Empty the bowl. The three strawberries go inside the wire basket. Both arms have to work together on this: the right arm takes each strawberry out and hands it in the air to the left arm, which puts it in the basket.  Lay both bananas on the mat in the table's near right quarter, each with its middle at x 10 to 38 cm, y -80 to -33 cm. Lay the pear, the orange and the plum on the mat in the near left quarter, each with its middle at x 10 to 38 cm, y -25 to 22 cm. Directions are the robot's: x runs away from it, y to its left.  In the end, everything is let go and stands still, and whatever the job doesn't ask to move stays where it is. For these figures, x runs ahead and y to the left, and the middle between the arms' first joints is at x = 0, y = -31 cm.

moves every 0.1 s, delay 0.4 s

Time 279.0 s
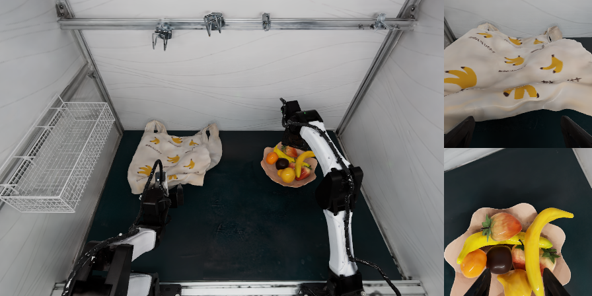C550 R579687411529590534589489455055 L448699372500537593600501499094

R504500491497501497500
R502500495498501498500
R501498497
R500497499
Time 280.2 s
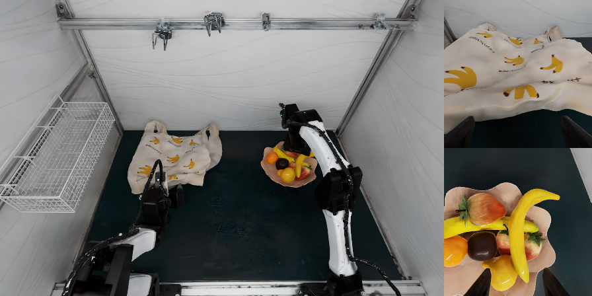C550 R581688404533591524586480454055 L448699372500537593600501499094

hold
R502513506499499500500
R505523511498498501500
R509536514497498501500
R511547515495497501500
R514549512495498501500
R512544511497499502500
R509535509498499502500
R505529508499498503500
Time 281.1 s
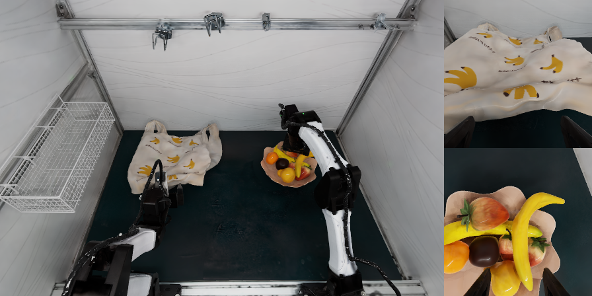C550 R582692406533591524587480454055 L448699372500537593600501499094

R505528504498498502500
R506529500496498502500
R504522499496499502500
R502516500497499503500
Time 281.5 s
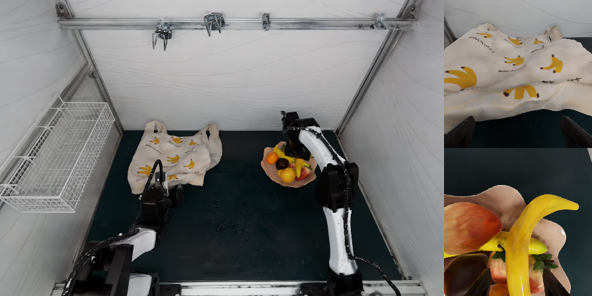C550 R586703409535591521586478454055 L448699372500537593600501499094

R500513499497499503500
R500511499497499503500
R500511498497499502500
R500511498497499502500
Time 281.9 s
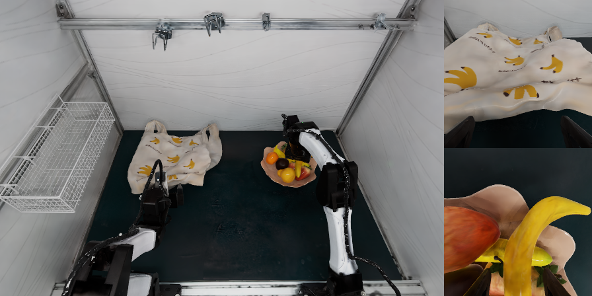C550 R588708409535592520586477455055 L448699372500537593600501499094

R500509499498499502500
R500507499
R500504499
R500503499
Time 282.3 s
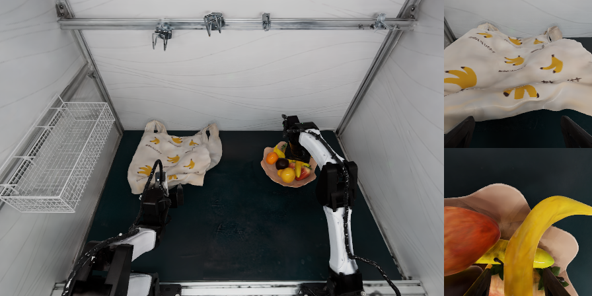C550 R588709409534592520586478455055 L448699372500537593600501499094

hold
hold
hold
hold
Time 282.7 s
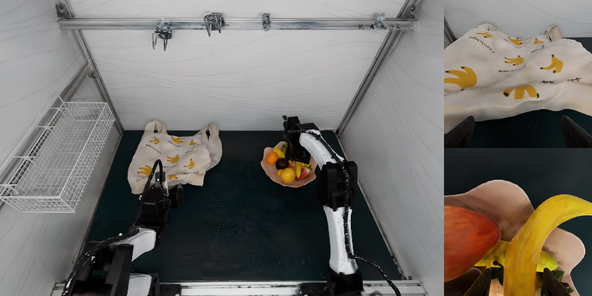C550 R588711409532593519587479456055 L448699372500537593600501499094

hold
R500499499500500500494
R500499500500500500494
R500499500500500500489
R500499500500500500489
R500499500500500500489
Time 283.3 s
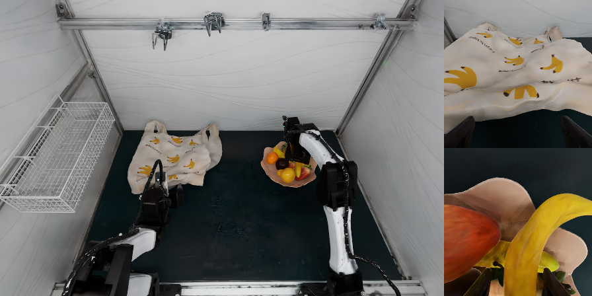C550 R588711409532593518587478456055 L448699372500537593600501499094

R500499500500500500489
R500499498499500500489
R501500496498500499489
R499490493498500499489
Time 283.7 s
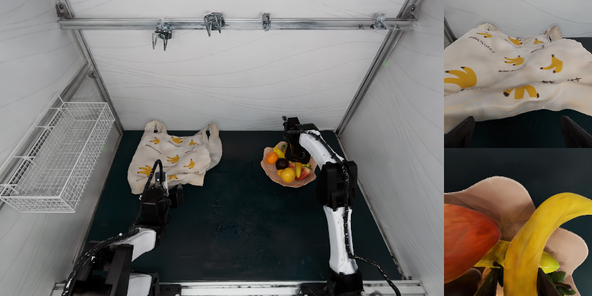C550 R588711409532593518587478456040 L448699372500537593600501499094

R498480491497500499489
R496461491501498500489
R494444493506497502489
R502450474510494503494
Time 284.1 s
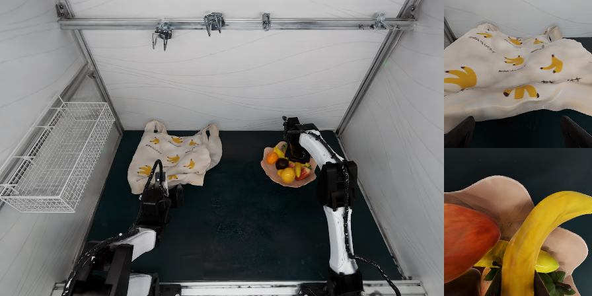C550 R588711409532593518587478456028 L448699372500537593600501499094

R509451456514491504494
R517461435514489504494
R520469437515488505504
R523484442515489504500
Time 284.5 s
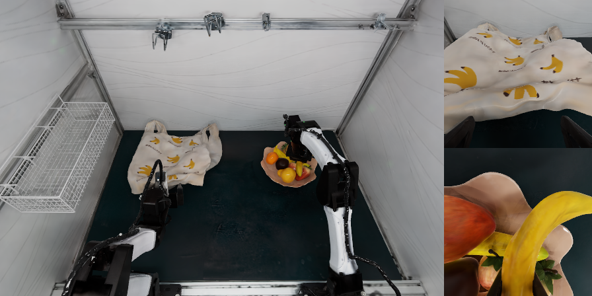C550 R588708407532593516587477457025 L448699372500537593600501499094

R523495443514490503500
R518512457514492502500
R513524472514494502500
R507535490512496502500
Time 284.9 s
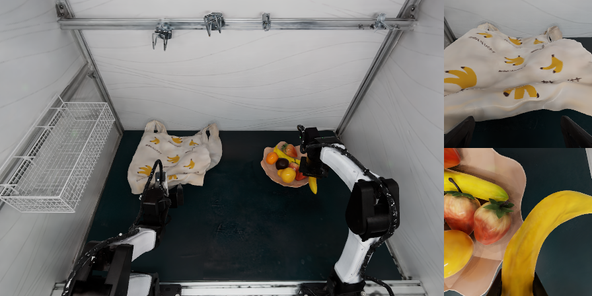C550 R594699380527594522592481465025 L448699372500537593600501499094

R503541500509497501500
R500531508509498501500
R499523512508499501500
R499517510505499501500
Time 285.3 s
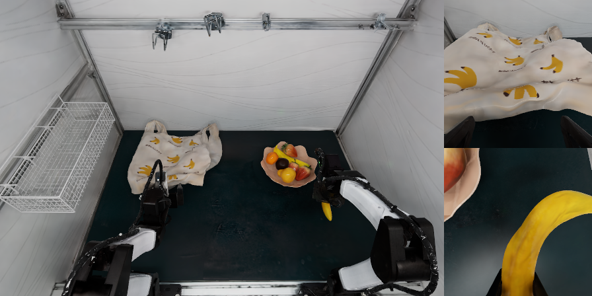C550 R601707359524593528594485469025 L448699372500537593600501499094

R499515506503500501500
R499508505
R499503505503500501500
R499499506504500501500
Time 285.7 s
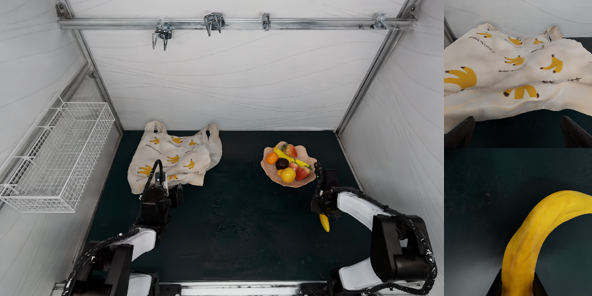C550 R602720356523593529594485470025 L448699372500537593600501499094

R500498505503500501500
R500499504
R499498503
R499498503
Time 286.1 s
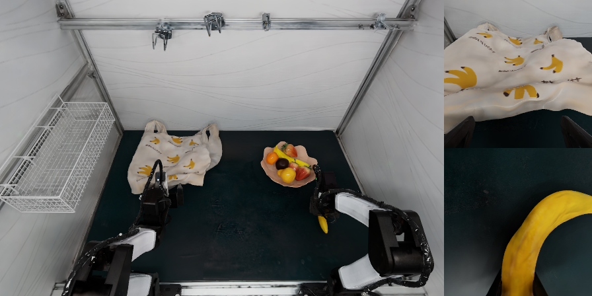C550 R602723356523593528594485471025 L448699372500537593600501499094

R499499502
hold
hold
hold
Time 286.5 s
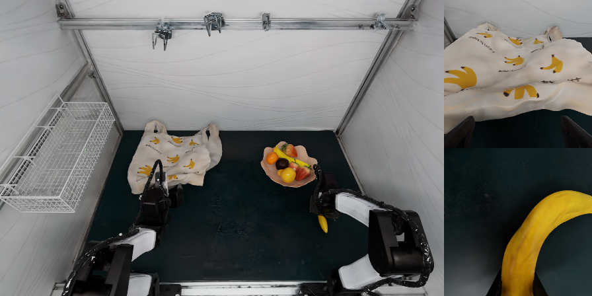C550 R602723357523593530594486470025 L448699372500537593600501499094

hold
R500499497499500499540 L499498493496500500500
R500500494498500499540 L498496486491500501500
R498491488495499500540 L497472482494500501500
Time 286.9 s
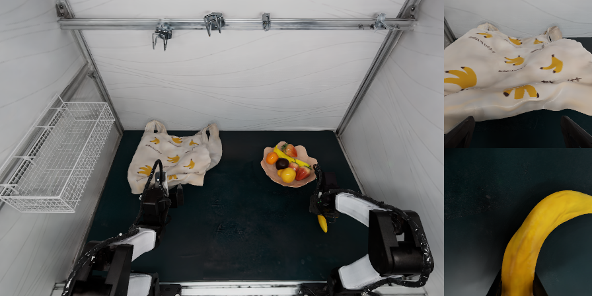C550 R602723357522593530595487470025 L448699372500537593600501499094

R497482481492498500524 L496450483
R488463489492490502516 L495431484501500500500
R479446501493481504500 L494427483502499500500
R465444525494466507500 L493428481501499501500
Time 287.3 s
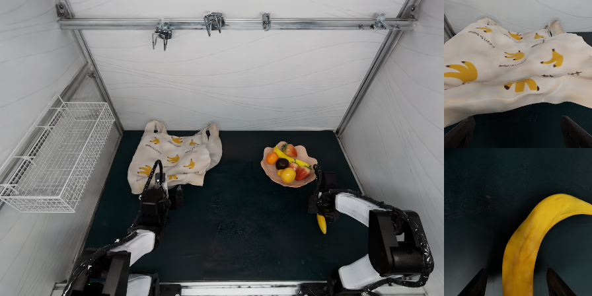C550 R602723357522593530595487470067 L448698369500541591600502499094

R456452536493455509500 L494430480500499501500
R452464541492450509500 L494428480501499501500
R452473540492448509500 L494425480502500501500
R455475537495452508500 L494428480504500501500
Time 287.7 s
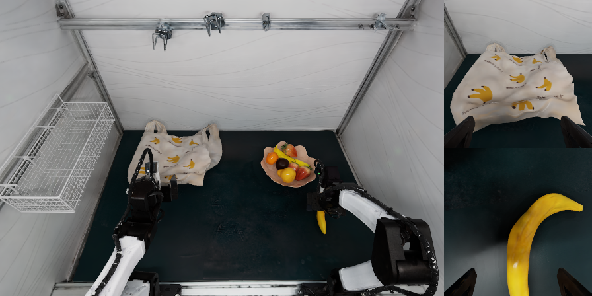C550 R600715355520594527596487477086 L447676366500534594600501500094

R457473536498455508500 L494431482504500501500
R466477530500467506500 L496444486504500500500
R474482525501477505500 L497453490505500500500
R483492510499486503500 L499475494
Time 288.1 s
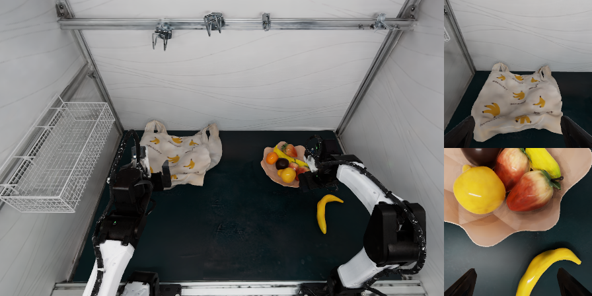C550 R587699374498595530597494525086 L445646361499526597600500501094

R489497501498492503500 L500490497
R492500496497495502500 L500498499
R492500497497496502500 L500497499
R493500498497497502500 L500494498
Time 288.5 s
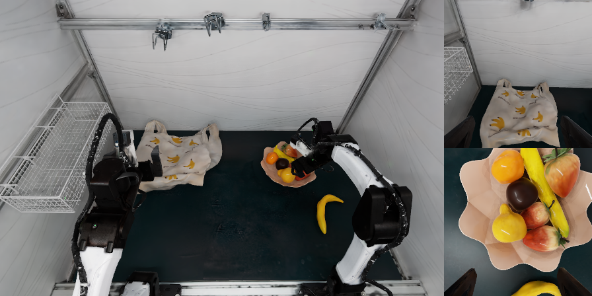C550 R579691387484594531585497552086 L443625357498517599600500502094

R493499499498498502500 L500493498
R494499499 L500493498
R496499498 L500494499
R498500499 L500496499
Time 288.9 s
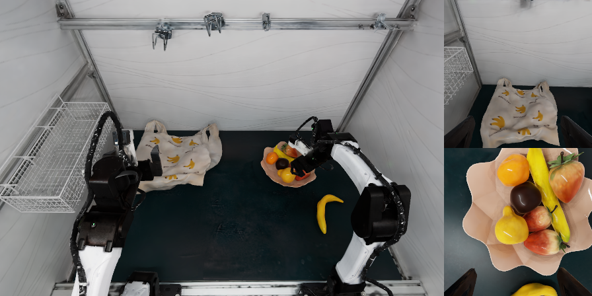C550 R578691387482594530583498556086 L443626357498519598600500502094

L500498500
hold
hold
R498509510504504499500
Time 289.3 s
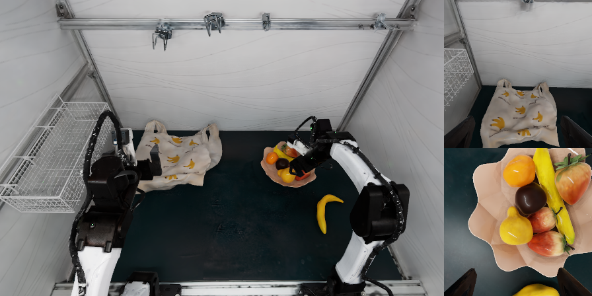C550 R577691387481594528582500557086 L443624357498518598600500502094

R496517520508507498500
R493531521508508497500
R494541518505508496500
R497542515503507496500
R500537514502506497500
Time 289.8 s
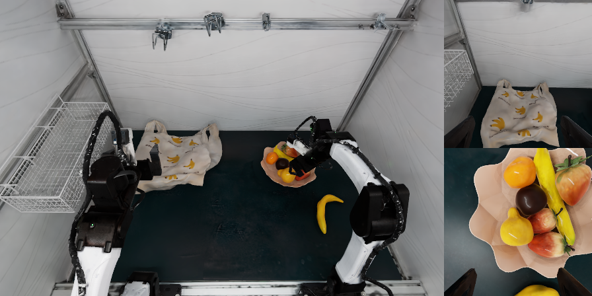C550 R576691387480593530582499557086 L443624357498518598600500502094

R502529512503505498500
R503524510502504498500
R503523507501503498500
R503523505500503497500
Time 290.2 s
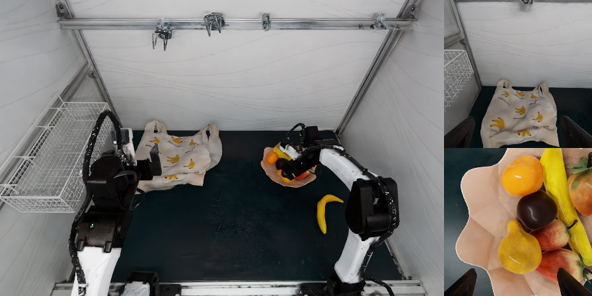C550 R572702391482593532583497555086 L443624357498518598600500502094

R503518502500503497500
R504512500500503498500
R505507499500503498500
R506506499501504498500
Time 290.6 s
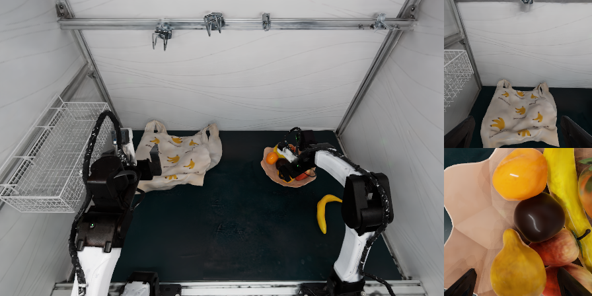C550 R571709393483593532584497554086 L443624357498518598600500502094

R506506499500504498500
R506506499500504498500
R505503499500503498500
R504502500
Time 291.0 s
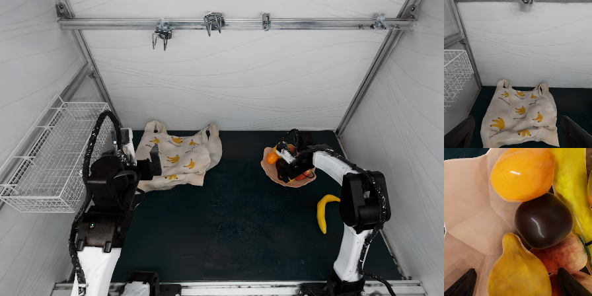C550 R571712394483593532584497555086 L443624357498518598600500502094

R502501500
hold
hold
hold
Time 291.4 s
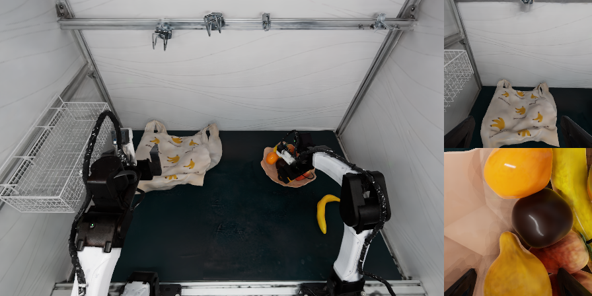C550 R572713394485594532585496553086 L443624357498518598600500502094

hold
R500500499500499500494
R500500499500499500494
R500500500500499500489
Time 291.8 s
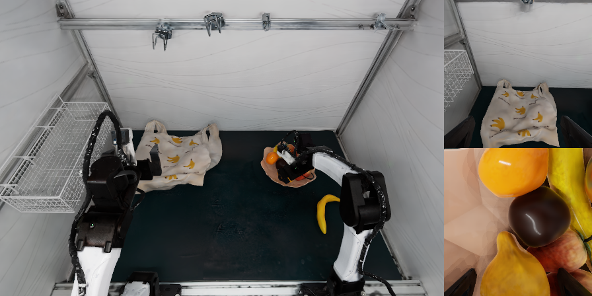C550 R572713394486594532586495552087 L443624357498518598600500502094

R499499500501499500489
R499499501501499500489
R500499501501500500489
R500499499499500500489
R500500497498500500489
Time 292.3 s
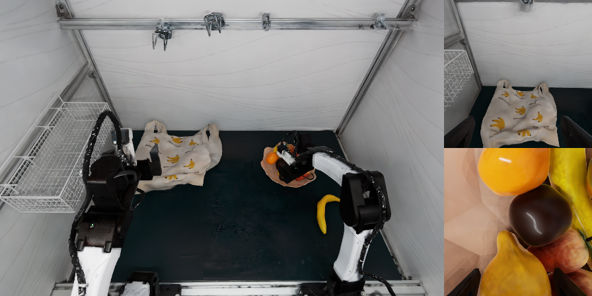C550 R572713393486594532586495552075 L443624357498518598600500502094

R502490492497500500489
R503480486495500499489
R497459483498499499489
R490439481501497498494
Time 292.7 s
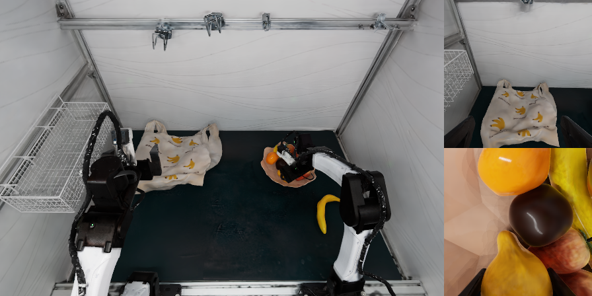C550 R572714393486594532586495552062 L443624357498518598600500502094

R464433480508492498494
R441437480514487497494
R424456472514484497504
R421471469512484496500
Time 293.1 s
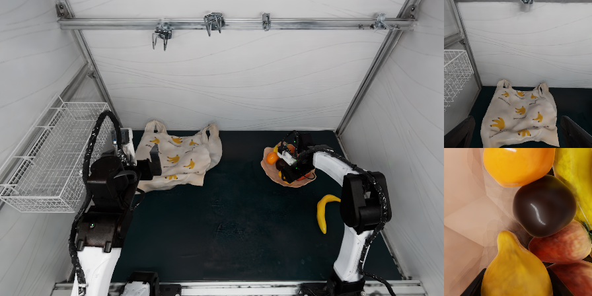C550 R572711390487595528585497552060 L443624357498518598600500502094

R425486468511486496500
R427492471513487496500
R427495472514487497500
R425496473515487497500
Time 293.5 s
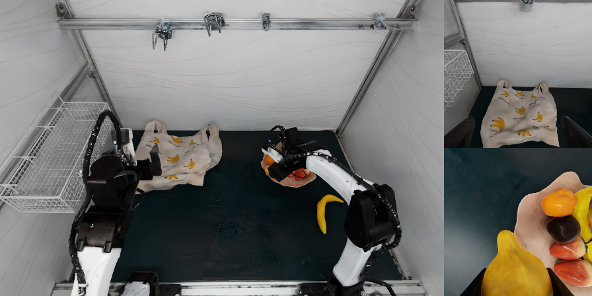C550 R551693383483591537574487566060 L443624357498518598600500502094

R424498475515487497500
R423505475514488495500
R422507477514488494500
R421504478515488495500
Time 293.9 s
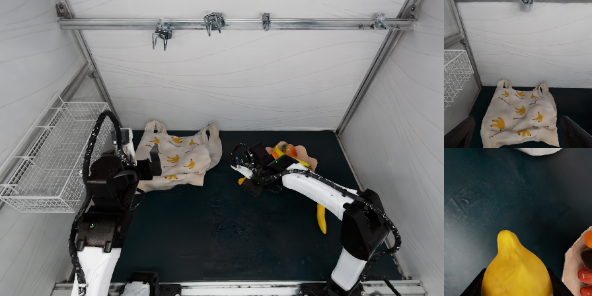C550 R527694371479590539559479578060 L443624357498518598600500502094

R422501478515487495500
R422501477515487495500
R421502477516486495500
R421505475516486495500
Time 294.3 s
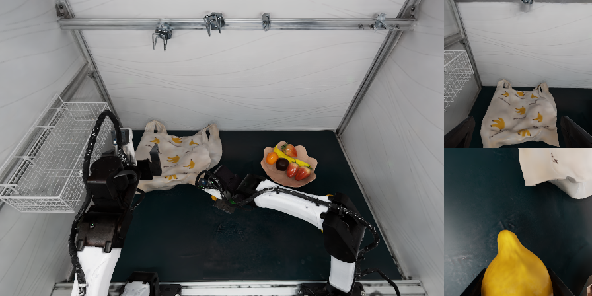C550 R498698356476586545536465586060 L443624357498518598600500502094

R434517481513489496500
R446528487511492498500
R472532497507497498500
R486529505505500500500
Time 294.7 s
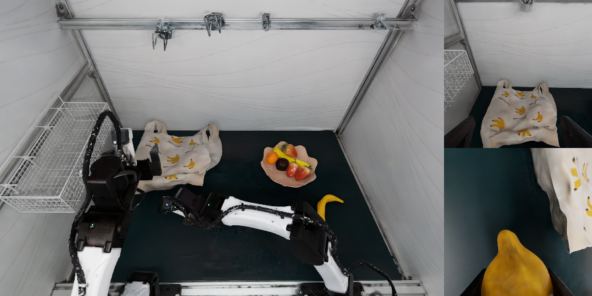C550 R470701345470581550519454586060 L443624357498518598600500502094

R496518509504502501500
R499513509504502501500
R500510508503502500500
R500507508503502500500
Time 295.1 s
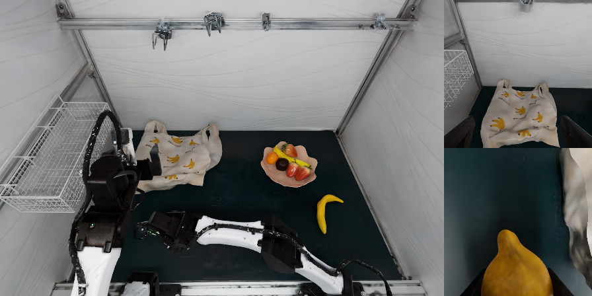C550 R454712337467579552507447585060 L443624357498517598600500502094

R500505508503502500500
R500504508503502500500
R501505508503502500500
R501505507503502500500
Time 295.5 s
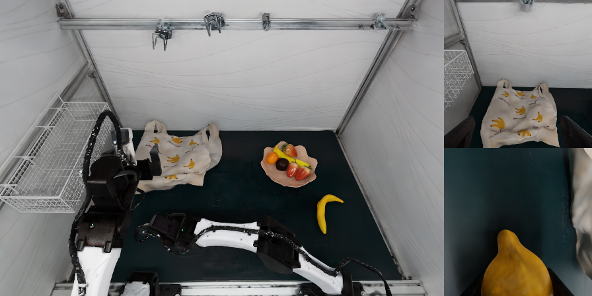C550 R453716337467579552507447584060 L443624357498517598600500502094

R502505506
R501503505
R501501504
R500499503
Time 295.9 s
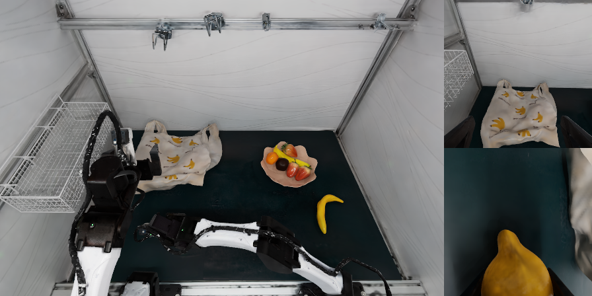C550 R453716337467578553507446584060 L443624357498517598600500502094

hold
hold
hold
hold
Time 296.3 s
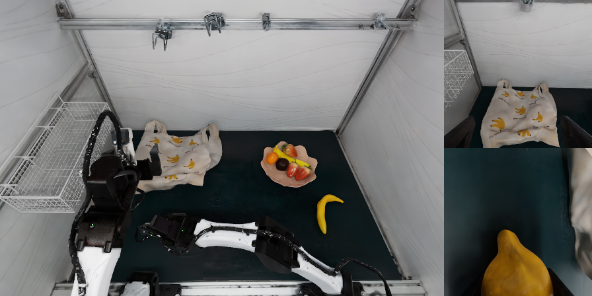C550 R453717339468577555508444583060 L443624357498517598600500502094

R501499498499500499524
R503500498499500499524
R508491494499500497515
R513483490499500495500
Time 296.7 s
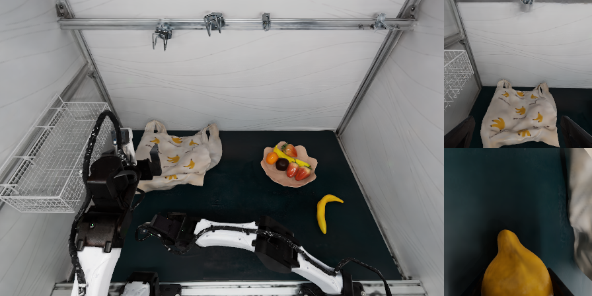C550 R453717339468577555509444583060 L443624357498517598600500502094

R524463489498500492500
R532441490498500490500
R541417503498500490500
R546400518498500492500
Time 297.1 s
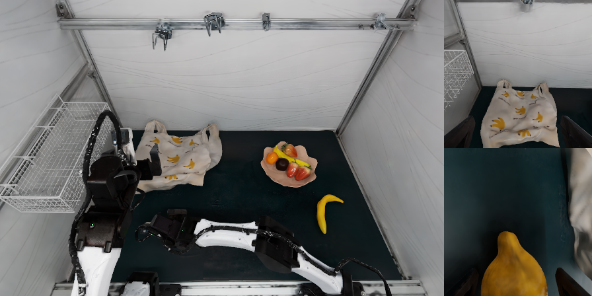C550 R454717339469577555508444583083 L443624357498517598600500502094

R555407533498500492500
R566425545498501491500
R573452548496500488500
R573469545496498488500
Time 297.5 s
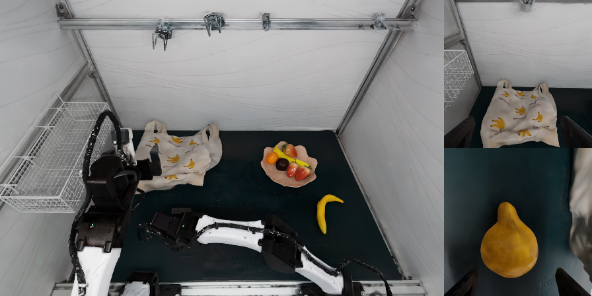C550 R462709338478582553501446584083 L443624357498517598600500502094

R572482541495497488500
R573491539495496488500
R572494540495496488500
R571496540495496489500
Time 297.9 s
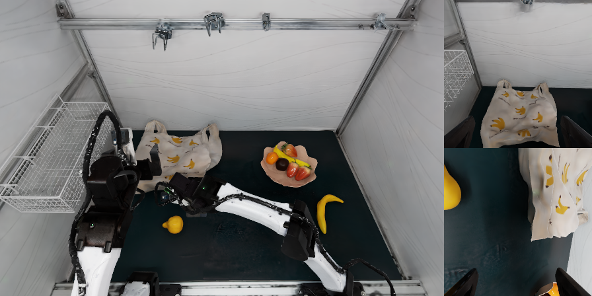C550 R480688357487583555502445583083 L443624357498517598600500502094

R570495541495496490500
R569495541495496490500
R569494541495496490500
R568496541495496490500
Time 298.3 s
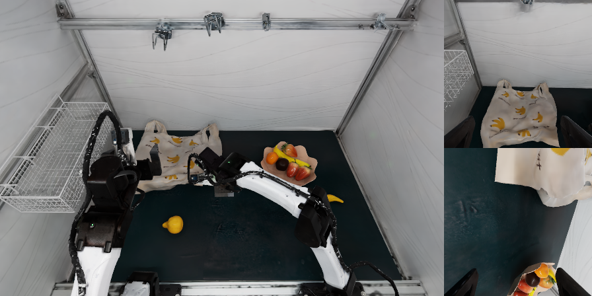C550 R505689374502586551496449586083 L443624357498517598600500502094

R563499538494497491500
R557502538494497492500
R543506529494498494500
R531508520494499495500
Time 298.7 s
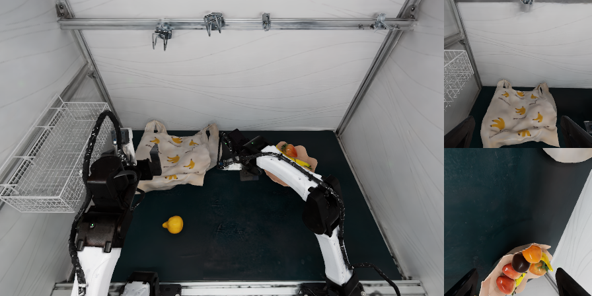C550 R530691391514587547493453588083 L443624357498517598600500502094

R514504507495498498500
R502499499496497499500
R496498493496497500500
R496497493497498500500
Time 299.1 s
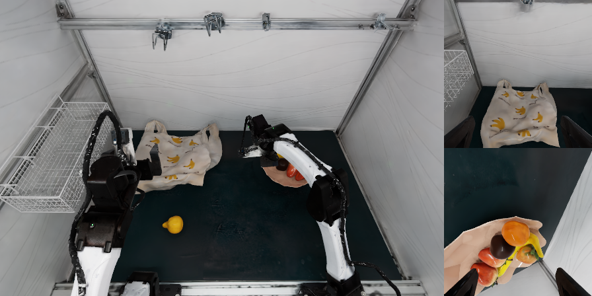C550 R551692405523586545493455589083 L443624357498517598600500502094

R496498493497498501500
R496500492496498500500
R496500493497498501500
R496499495
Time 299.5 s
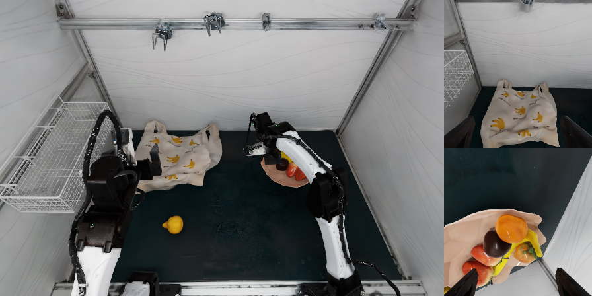C550 R554693408524586544492456590083 L443624357498517598600500502094

R496501497
R498500498
hold
hold
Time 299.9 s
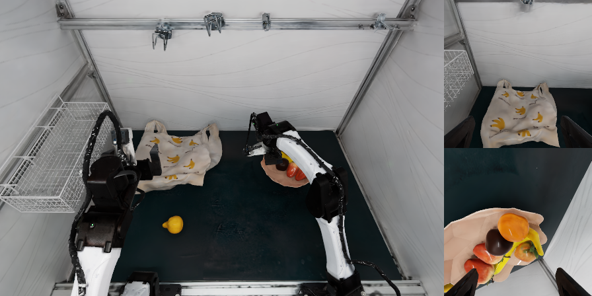C550 R554692407524587543492458590083 L443624357498517598600500502094

hold
hold
R501507509503500499500
R502516518505499499500
